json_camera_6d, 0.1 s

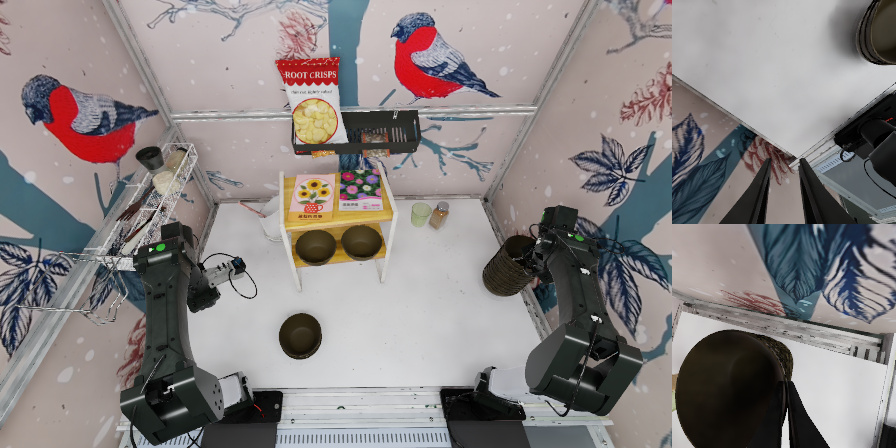R 553 118 779, 49 32 81, 25 84 -49, 4. L -321 187 732, -5 53 85, 59 70 -40, 29. Camera 897, -2 -64 -77
{"right": {"position": [0.553, 0.118, 0.779], "rotation": [0.835, -0.439, -0.331, 0.248, 0.838, -0.486], "gripper": 0.004}, "left": {"position": [-0.321, 0.187, 0.732], "rotation": [0.808, -0.475, 0.349, 0.587, 0.701, -0.405], "gripper": 0.029}}

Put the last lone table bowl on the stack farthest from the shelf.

{"right": {"position": [0.553, 0.120, 0.784], "rotation": [0.837, -0.436, -0.332, 0.244, 0.839, -0.487], "gripper": 0.000}, "left": {"position": [-0.321, 0.187, 0.732], "rotation": [0.807, -0.475, 0.350, 0.588, 0.701, -0.404], "gripper": 0.029}}
